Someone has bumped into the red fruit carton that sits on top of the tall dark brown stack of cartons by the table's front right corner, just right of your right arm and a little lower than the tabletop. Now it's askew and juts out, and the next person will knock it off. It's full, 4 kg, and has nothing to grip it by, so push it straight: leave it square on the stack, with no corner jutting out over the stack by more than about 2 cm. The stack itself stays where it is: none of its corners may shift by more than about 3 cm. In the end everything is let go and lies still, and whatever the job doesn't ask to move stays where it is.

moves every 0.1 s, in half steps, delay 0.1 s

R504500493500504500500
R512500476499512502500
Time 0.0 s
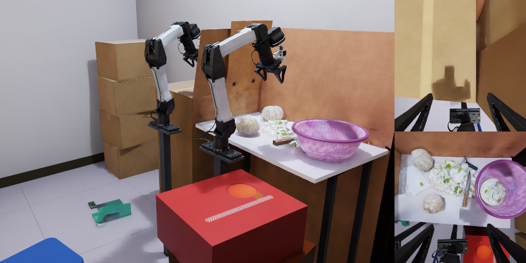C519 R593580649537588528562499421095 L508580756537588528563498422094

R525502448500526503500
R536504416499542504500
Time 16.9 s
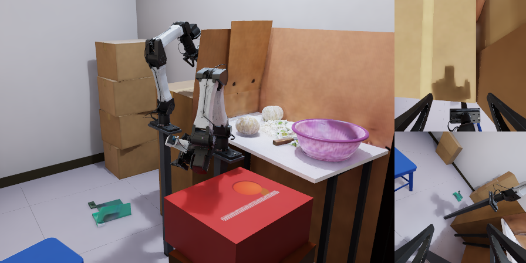C519 R483645590430539560524433570095 L508580756537588528563498422094

R504490514510502498500
R502496510507500498500
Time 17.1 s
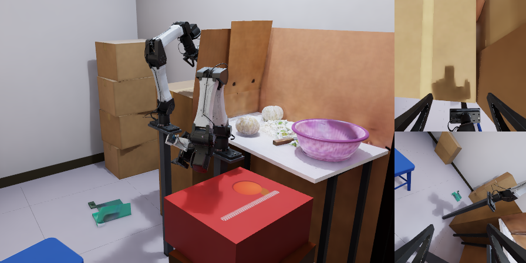C519 R483644591431538562524431569095 L508580756537588528563498422094

R501498506
R500502503
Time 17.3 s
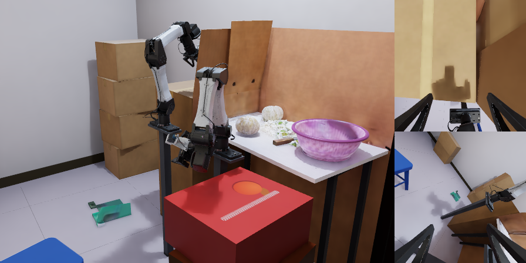C519 R483643592431537562524430568095 L508580756537588528563498422094

hold
hold
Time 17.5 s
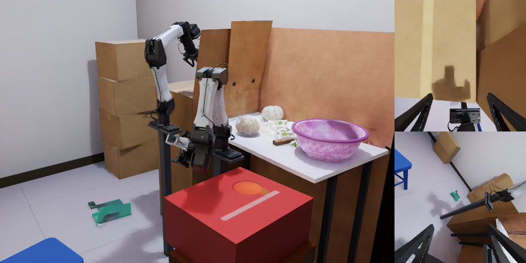C519 R483643592431537563524430567095 L508580756537588528563498422094

hold
R498530490
R496560486498498496500
R494574482
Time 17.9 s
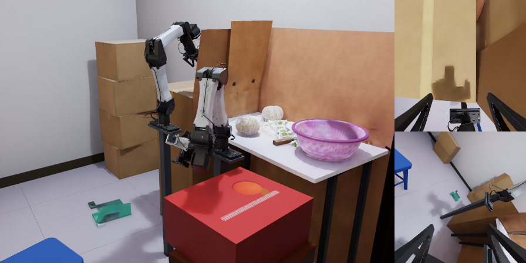C519 R483646592431536563523429567095 L508580756537588528563498422094

R494588479495498496500
R495596478493498496500
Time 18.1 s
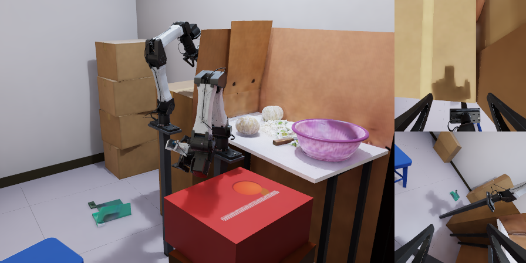C519 R483651591431537563522428566095 L508580756537588528563498422094

R495580481491498498500
R495584481488498498500
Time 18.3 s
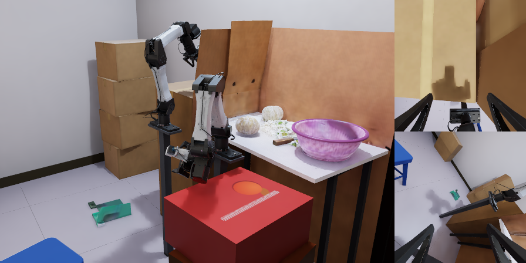C519 R483658591432537563520427565095 L508580756537588528563498422094

R494586479487498500500
R497596485490498500500
